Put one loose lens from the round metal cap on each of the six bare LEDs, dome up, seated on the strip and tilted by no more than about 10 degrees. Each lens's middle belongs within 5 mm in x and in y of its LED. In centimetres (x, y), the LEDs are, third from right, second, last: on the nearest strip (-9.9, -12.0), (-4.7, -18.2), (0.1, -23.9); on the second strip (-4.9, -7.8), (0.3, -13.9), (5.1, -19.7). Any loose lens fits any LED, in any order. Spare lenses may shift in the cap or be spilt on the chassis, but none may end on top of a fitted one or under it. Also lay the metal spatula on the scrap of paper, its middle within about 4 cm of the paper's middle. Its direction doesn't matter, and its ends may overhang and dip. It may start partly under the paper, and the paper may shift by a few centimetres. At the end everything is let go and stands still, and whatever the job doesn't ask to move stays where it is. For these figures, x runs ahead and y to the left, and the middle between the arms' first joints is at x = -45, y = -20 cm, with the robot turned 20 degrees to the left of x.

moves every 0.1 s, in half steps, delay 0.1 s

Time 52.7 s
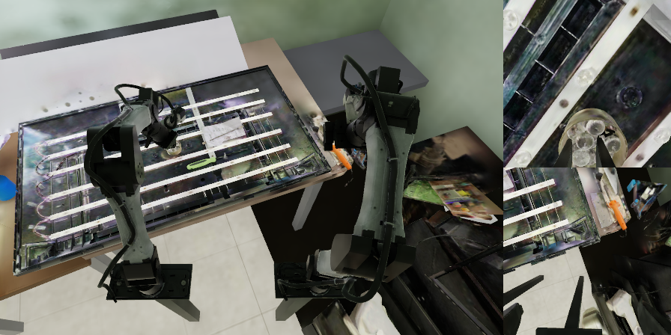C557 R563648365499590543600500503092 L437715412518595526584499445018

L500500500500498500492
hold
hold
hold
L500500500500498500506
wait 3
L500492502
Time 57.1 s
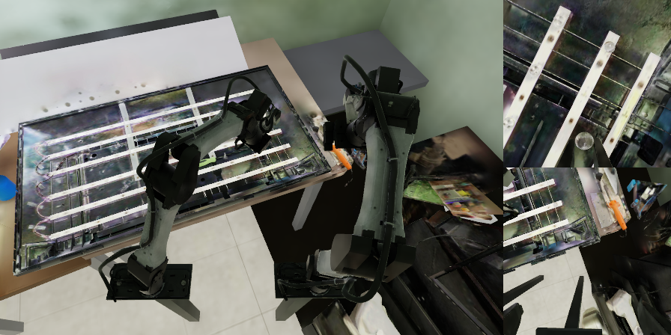C557 R563648365499590543600500503092 L519703401532591528571497430014

L564482509506500498500
L577482510506500496500
L560484506506500498500
L560486504506500496500
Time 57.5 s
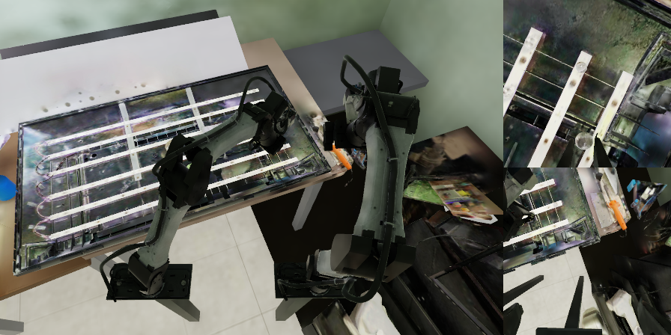C557 R563648365499590543600500503092 L530703399533590527569496428014

L566486507506500496500
L574486507506500496500
L566508503502500500500
L550524504500500504500
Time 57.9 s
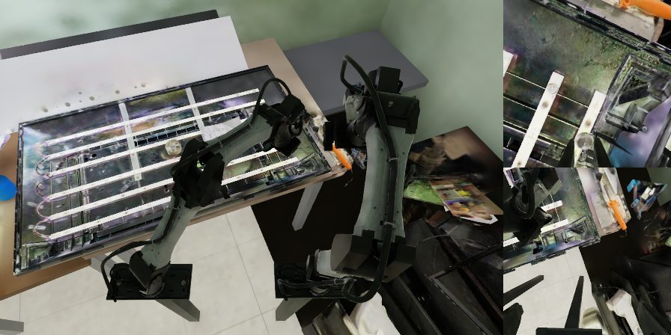C557 R563648365499590543600500503092 L541704398535590526568495426014

L525520510
L509522515502496504500
L499518514502496504500
L499516514
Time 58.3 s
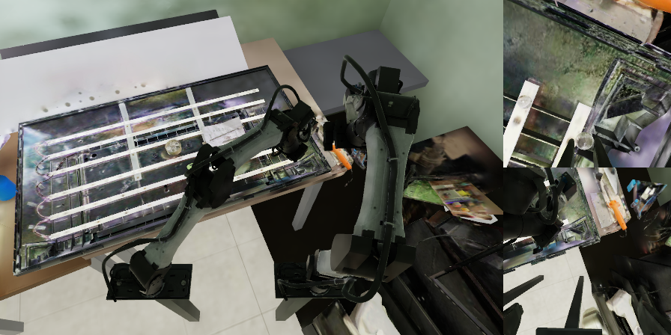C557 R563648365499590543600500503092 L544711397532592523568495427014

L499512512502496504500
L497512510
L497514512502498504500
L497512510
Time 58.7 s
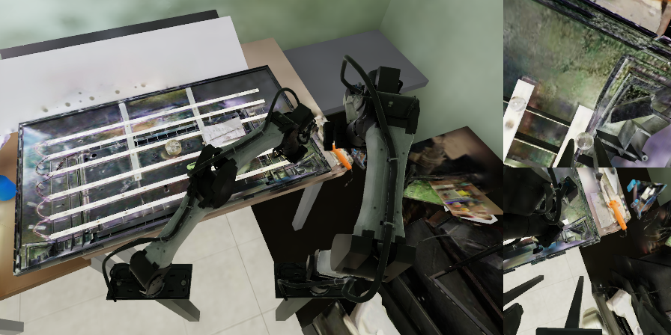C557 R563648365499590543600500503092 L544714397530593521568495427014

L499514510
L499508510
L495512508502498504500
L494520506500498506500
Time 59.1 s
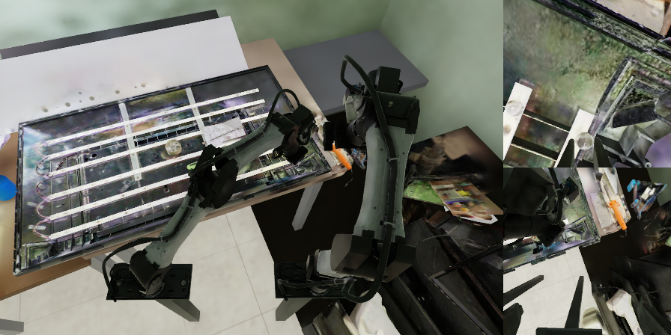C557 R563648365499590543600500503092 L544715398531593522568495427014

L494520506500498506500
L495512508
L497496510
L497496510
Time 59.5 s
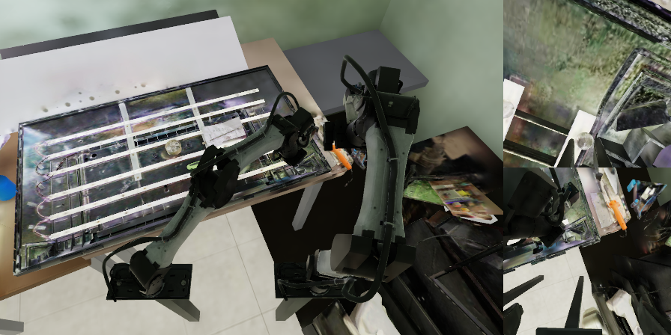C557 R563648365499590543600500503092 L544718397529594520568495427014

L497496510
L497496510
L497496510
L499496508
L500496506
L500496504
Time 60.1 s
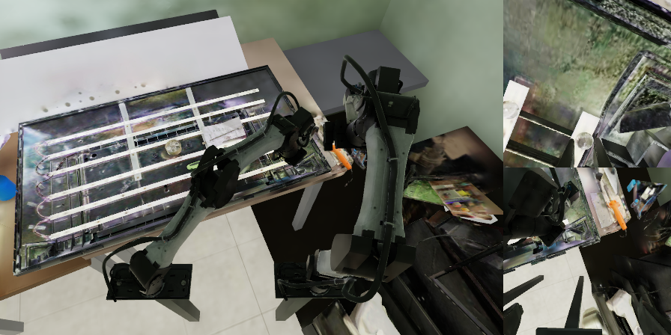C557 R563648365499590543600500503092 L543718398528594522569496428014

L500496502
hold
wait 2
L500498500500500500514
L500498500500500500514
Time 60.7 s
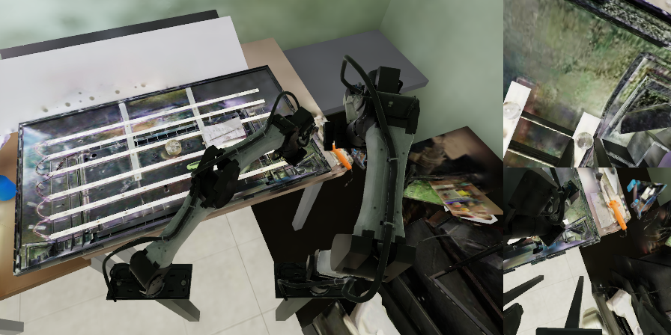C557 R563648365499590543600500503092 L543718398528594522569496428019

L502498500500500500508
hold
hold
L498504500
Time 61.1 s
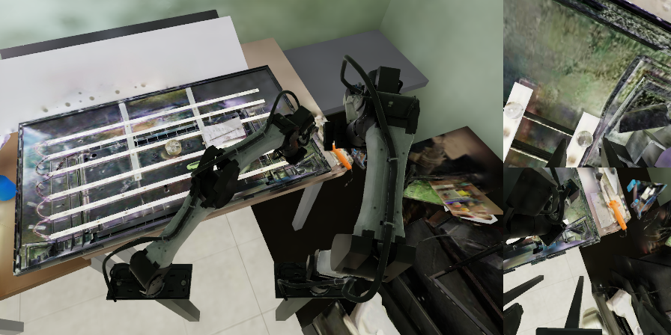C557 R563648365499590543600500503092 L544717398528593522569496428027

L500498500500500500500
L500488500502500498500
L502474502504500496500
L504464502504500494500
L504450504507500492500
L506438504509500491500
L498416506507492490500
L487394507505482492500
L463390513505474490509
L444406522505470488509
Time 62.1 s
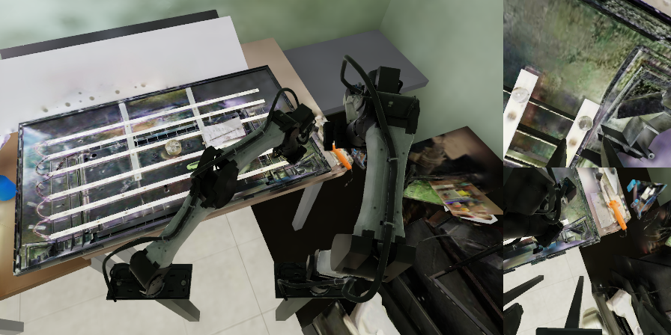C557 R563648365499590543600500503092 L542711398526594522573496431031

L422434518500470494505
L410448519498468496500
L408456517500468496500
L409456511500470496500
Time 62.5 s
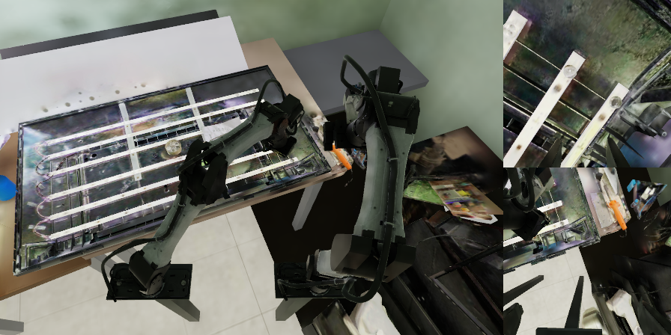C557 R563648365499590543600500503092 L529708400522595523583494444035

L431454507502478496500
L431454507502478496500
L425458509502476496500
L411460508500474496500
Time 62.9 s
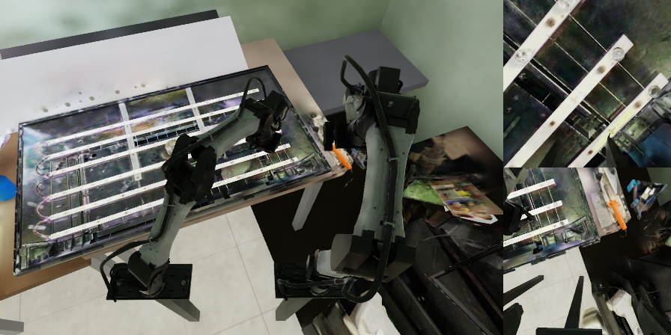C557 R563648365499590543600500503092 L518707401518596522589493455035

L429458511502478496500
L429458509502478496508
L425462505502478496508
L414464502500474498505
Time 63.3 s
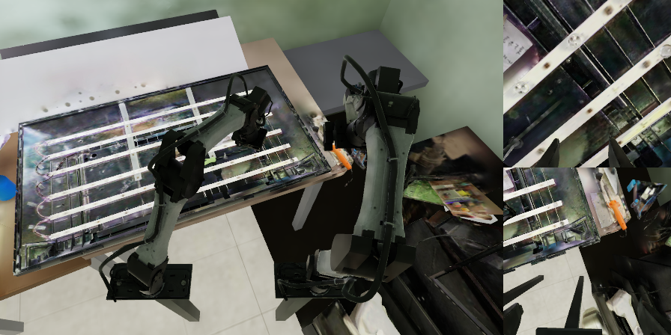C557 R563648365499590543600500503092 L506707403515597521594493467042

L429462505502480496500
L429462507502478496500
L424464502500478498500
L412466502498474498500
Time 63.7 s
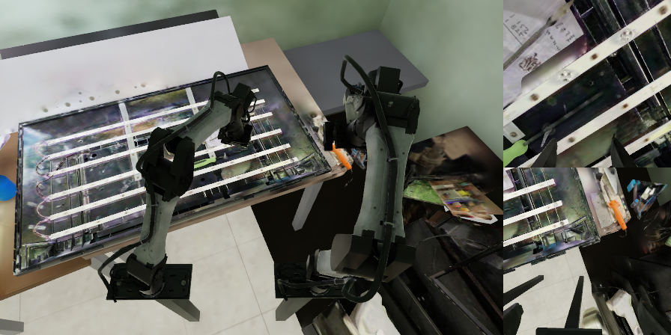C557 R563648365499590543600500503092 L494706406512597521597492479043

L428466499500480498500
L428468499500480498500
L426468497500478498500
L416468494498476498500
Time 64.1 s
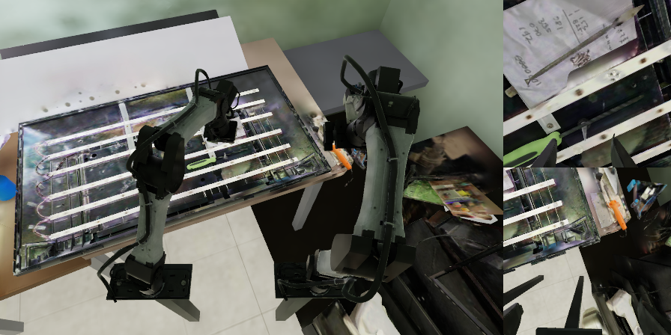C557 R563648365499590543600500503092 L482706407509598519599493491043

L430468495500480498500
L430468497500480498509
L426470497500478498509
L418470496498476500505
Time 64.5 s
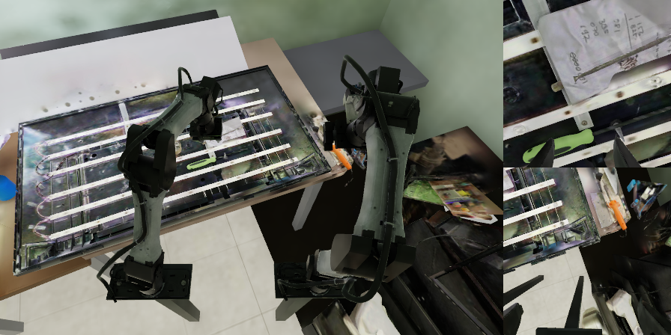C557 R563648365499590543600500503092 L470706409506598517600493503051

L430468497500480500500
L432466501502480498500
L429466505502478498500
L419466508502476500500
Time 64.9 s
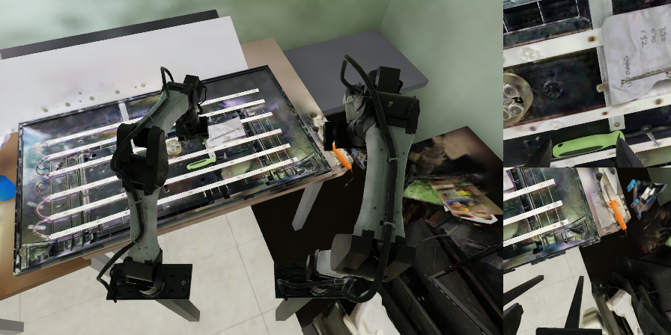C557 R563648365499590543600500503092 L458706408504599512599495516052

L435466513504480500500
L435474513504480500500
L431484509500478500500
L425492507496478502500
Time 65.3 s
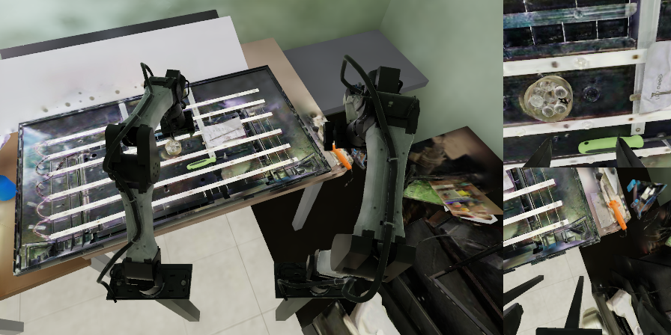C557 R563648365499590543600500503092 L446702410502599513596494527052

L437498507496480502500
L454514505494486502500
L468520502494490502500
L474524500492492501500
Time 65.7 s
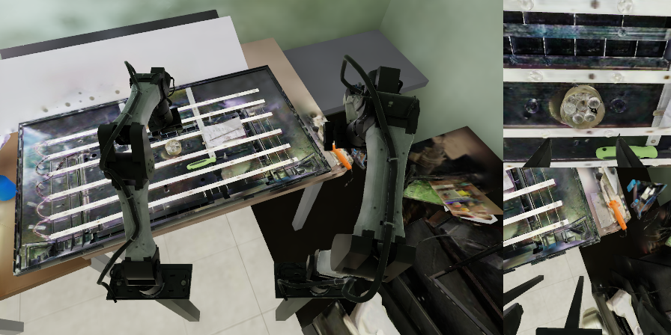C557 R563648365499590543600500503092 L438704411501600509593496536052

L472520498492492501500
L478510500496494502500
L486508501
L492508499498498500500
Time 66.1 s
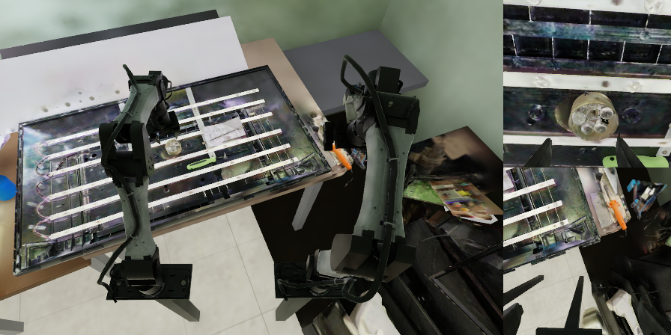C557 R563648365499590543600500503092 L435707411500600505592498539052

L492514497
L492518497496498500500
L492520497494498500500
L492518497
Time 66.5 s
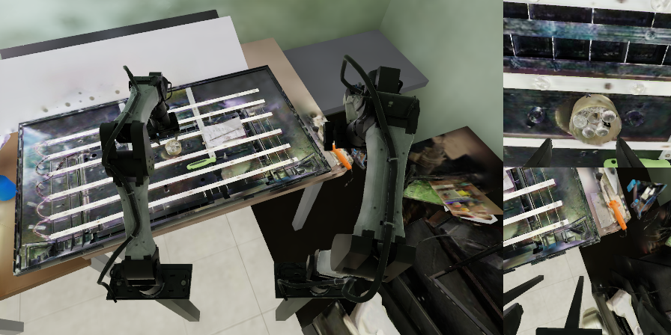C557 R563648365499590543600500503092 L435709411500600504592498539052

L494510500
L494500500
L494496500
L494496500
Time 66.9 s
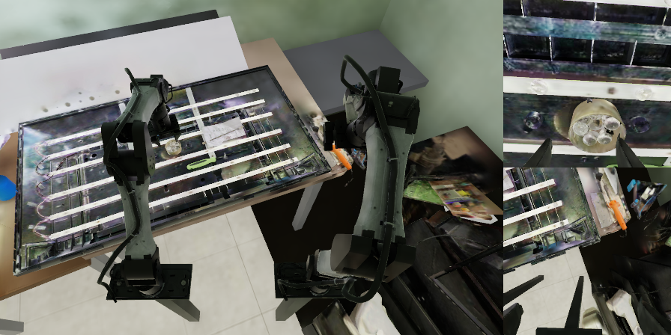C557 R563648365499590543600500503092 L435711411500600502592499539052

L494496500
L496496500
L498496500
hold
hold
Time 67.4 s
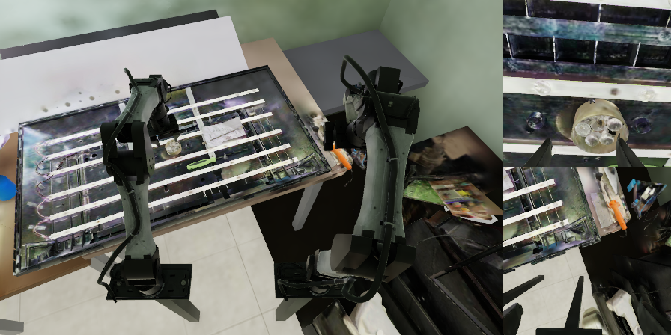C557 R563648365499590543600500503092 L434711411500600502592499540052

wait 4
L500504500498498500500
L502510498
L502516498496496500500
L502522496494494498500
L502528496494496498500
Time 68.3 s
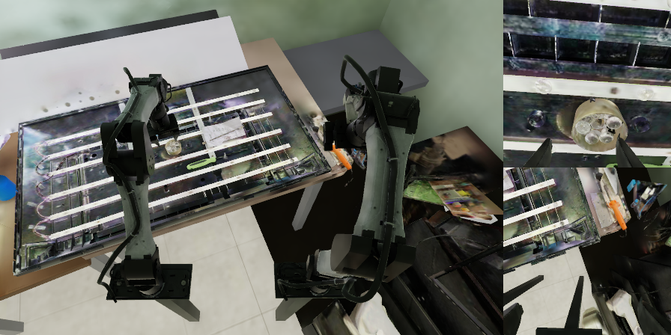C557 R563648365499590543600500503092 L434711411500600502591499541052

L502528494494498498500
L502526494494498500500
L502526494494500500500
L502526494494500500500
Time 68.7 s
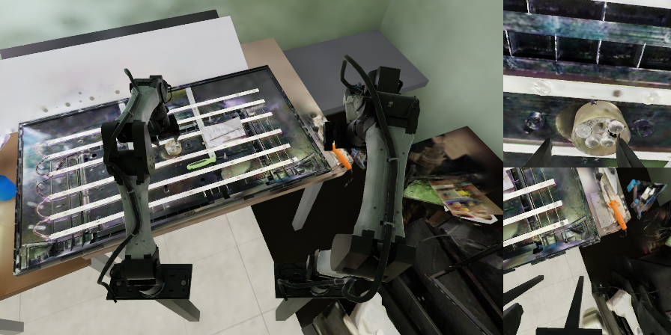C557 R563648365499590543600500503092 L434712410500600501591499542052

L502524494494500500500
L502522496
L502520496
L502518496
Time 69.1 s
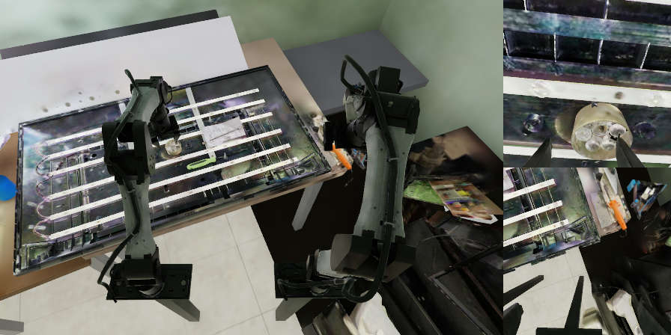C557 R563648365499590543600500503092 L434713410500600500591500542052

L502516496
L502514496
L502510498
L502506498
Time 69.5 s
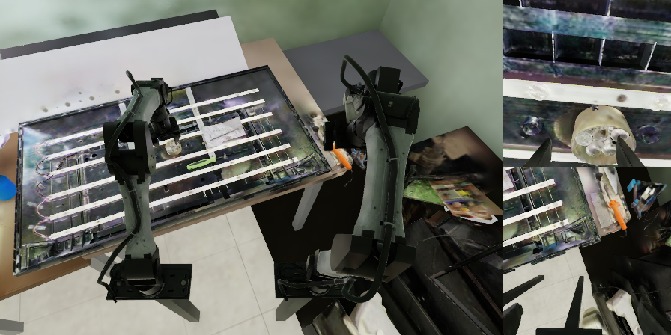C557 R563648365499590543600500503092 L434715410500600498591500542052

L502506498
L502504498
L502504498
L502502496
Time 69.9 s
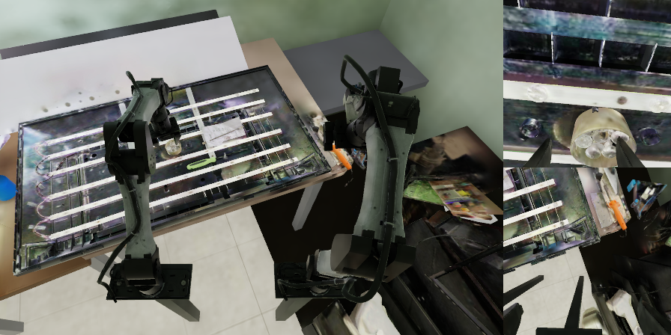C557 R563648365499590543600500503092 L434715410500600499591500542052

L502502496
L502504496
L500502496
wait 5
L500500498498500500473
L500500498498500500473
L496500498500500502487
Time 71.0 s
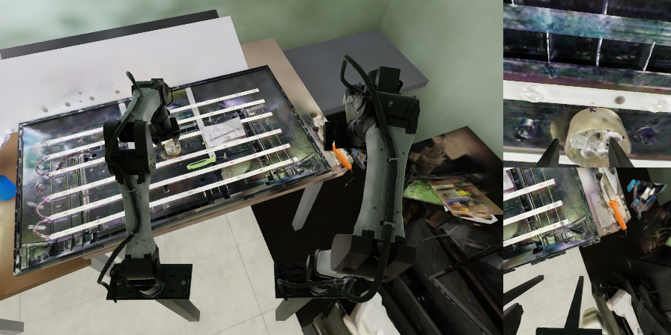C557 R563648365499590543600500503092 L434715410501600498591500543026

hold
hold
L499494508
L497494508
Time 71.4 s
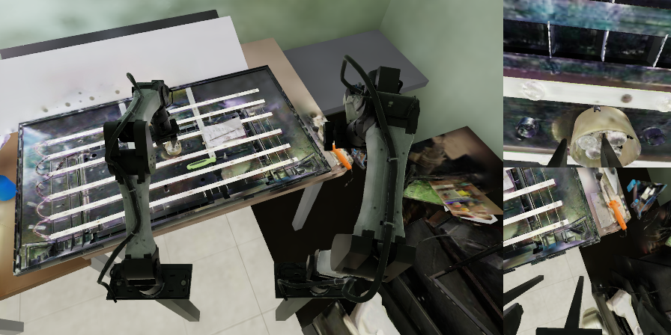C557 R563648365499590543600500503092 L434716409501600497591500543026

L497494508
L500494506
L500494504
L500494504
L500494504
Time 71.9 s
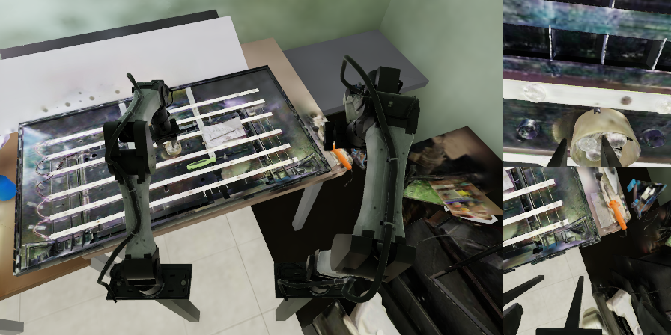C557 R563648365499590543600500503092 L434716409501600497591500543026

L500494502
L500494502
L500494502
L500494502
L500494502
L500494502
L500494502
L500496502
L500496502
L500496502
L500496502
L500496502
L502496502
L500496502
L500496502
L500496502
L500496502
L500496502
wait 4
L502490502
L500480502504500500500
L500476502506500500500
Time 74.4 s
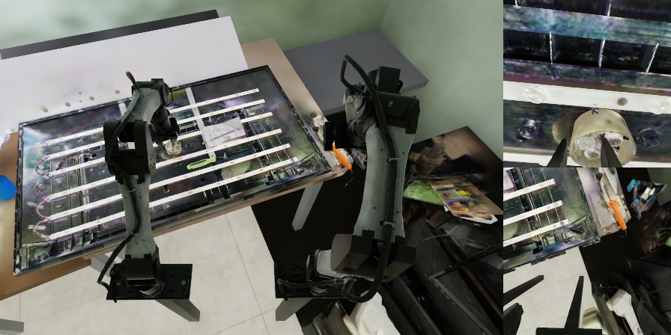C557 R563648365499590543600500503092 L434714411501600500591500543026

L500478498
L500480496504500500500
L500484496
L500488494
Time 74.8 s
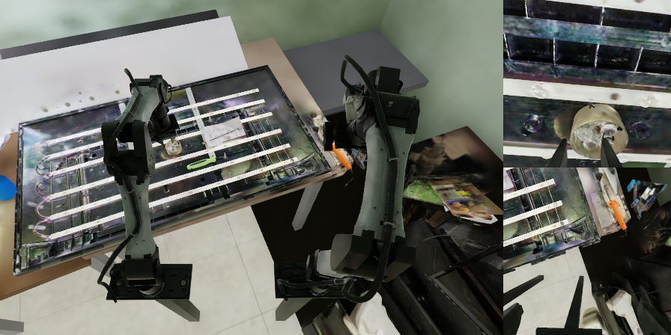C557 R563648365499590543600500503092 L434711411501600502591498542026

L500494494
L500498494
L500498494
L500498494
L498498494
L498498494
L500498494
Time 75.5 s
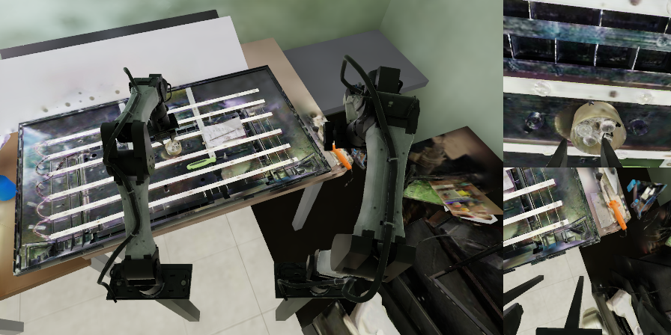C557 R563648365499590543600500503092 L434711411501600503591498542026

L500498496
L500500496
L500504496
L500504496
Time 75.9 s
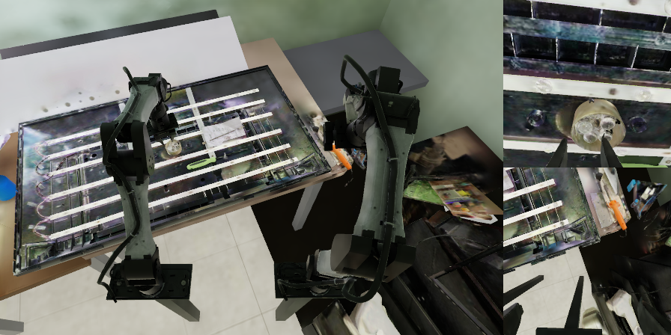C557 R563648365499590543600500503092 L434710411501600503591498542026

L498504496
L498504496
L500504496
L500504496
L500504498
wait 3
L502502502500516500500
L504502502502532500500
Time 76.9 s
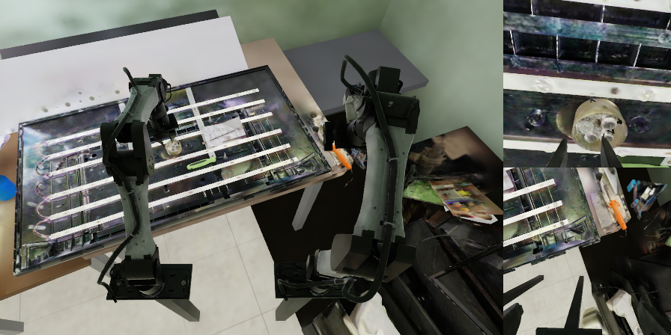C557 R563648365499590543600500503092 L434710410501600502591499542026

L504502502502544500491
L506500504504552500491
L508498507504556500495
L508496507504558498500
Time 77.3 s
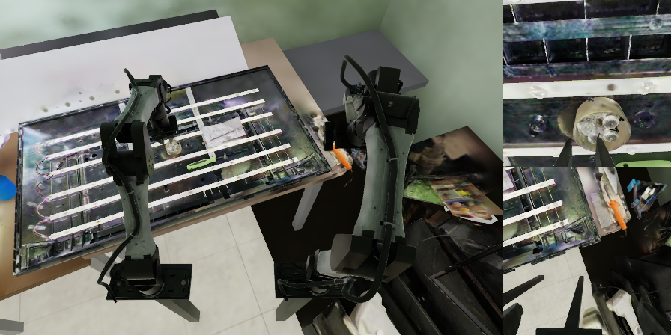C557 R563648365499590543600500503092 L434711410501600502597499523018

L509496509504560498500
L511498509506560498500
L511498509506560498500
L512498507504560498500
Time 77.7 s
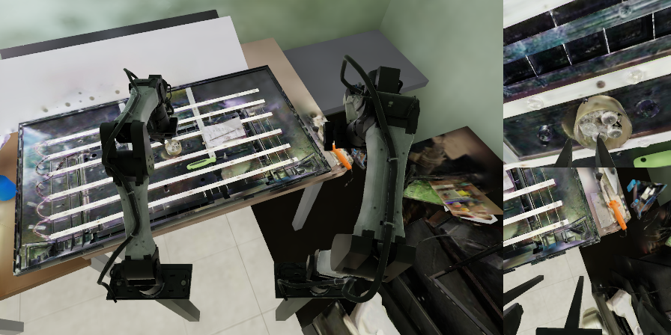C557 R563648365499590543600500503092 L434711411501600503600499497018

L514498507504560498500
L516498507504560498500
L518498507504562496500
L520498507504562496500
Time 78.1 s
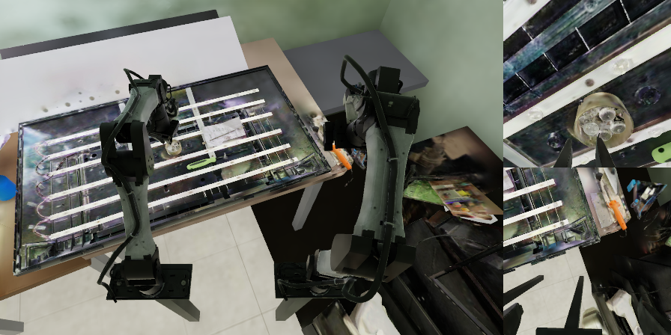C557 R563648365499590543600500503092 L434711411501600503596500471018

L519498509504562496500
L521498510506562494500
L521498510506562494500
L522498508504562494500
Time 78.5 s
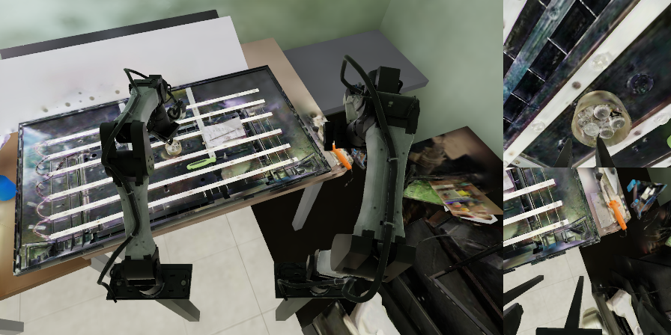C557 R563648365499590543600500503092 L435711411502600504584500446018

L522498508504562496500
L521498510504562496500
L523498510504562494500
L523498510504562494500
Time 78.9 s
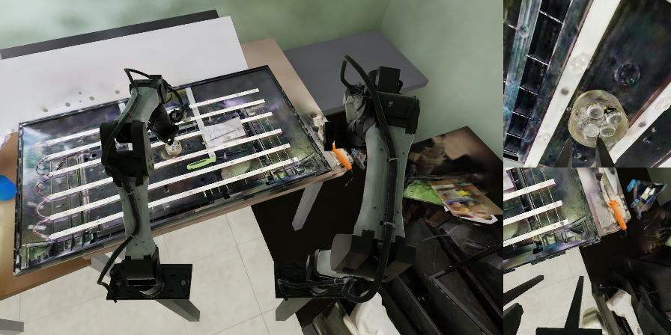C557 R563648365499590543600500503092 L435711411503600504567501425018

L521498510504546494500
L519498509504530494500
L517498509502518494500
L517498509502512494500
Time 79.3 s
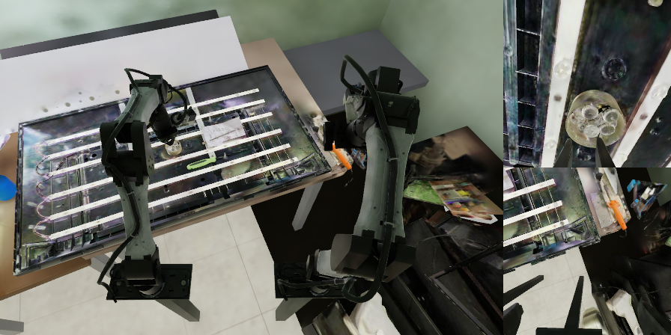C557 R563648365499590543600500503092 L436711411504600504554501416018

L517498509503510492500
L517498509503508492500
L515498509502506494500
L511498509
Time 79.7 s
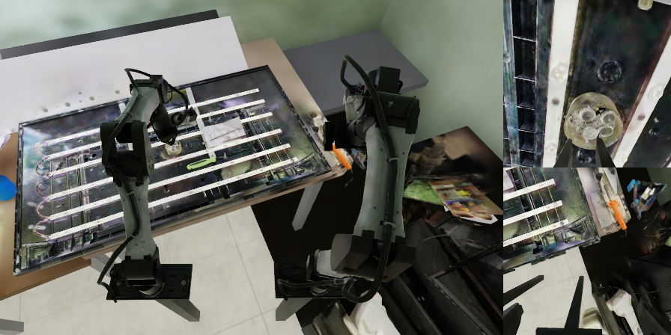C557 R563648365499590543600500503092 L437711412506600504551501414018

L506500504
L500504502
L498506500
L498508500
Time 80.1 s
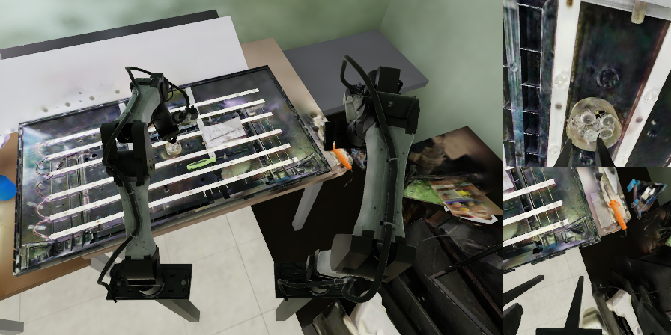C557 R563648365499590543600500503092 L438709413507600506550501413018

L498510498
L498510498
L498510498
L498510498
L498508498
L498508498
L498508498
L498504498
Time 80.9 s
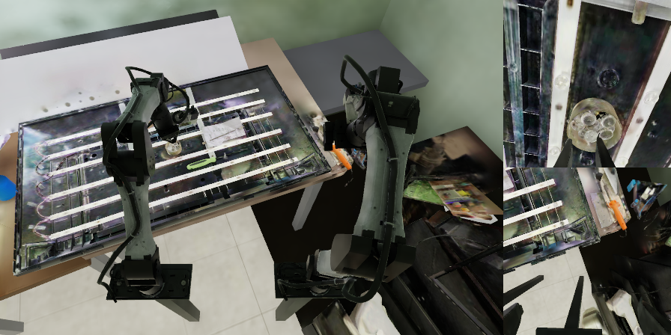C557 R563648365499590543600500503092 L438710413507600505550501413018

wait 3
L496508498498496502500
L496514498496492502500
L496520498494490502500
L494522498494490502500
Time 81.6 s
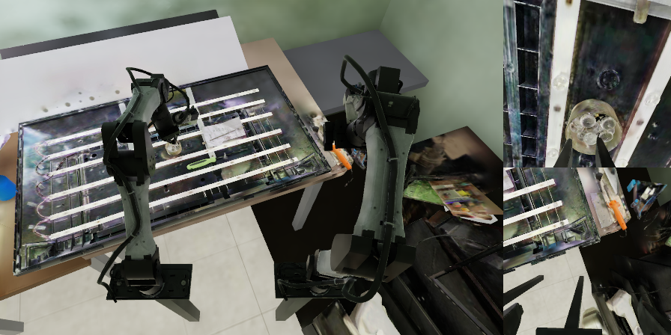C557 R563648365499590543600500503092 L438712412507600504552499414018

L494518498496492502500
L496512500498494502500
L496510498
L496512498496498502500
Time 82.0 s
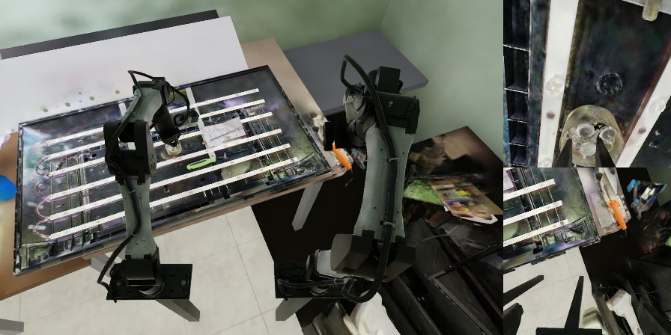C557 R563648365499590543600500503092 L438714412507600502554497416018

L496512498
L496510500
L496500502
L496496504
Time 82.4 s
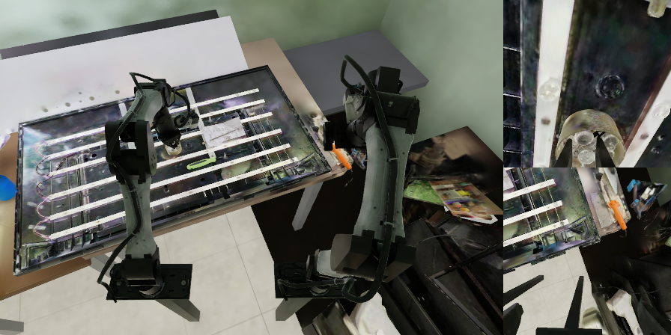C557 R563648365499590543600500503092 L438716412507600500554496416018

L498496504
L498496504
L496496504
L498496502
L500498502
hold
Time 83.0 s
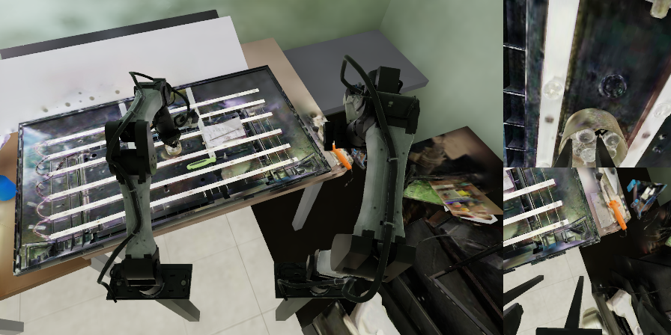C557 R563648365499590543600500503092 L438716412507600501554497416018

hold
L500500500500500500493
L500500500500500500493
hold
hold
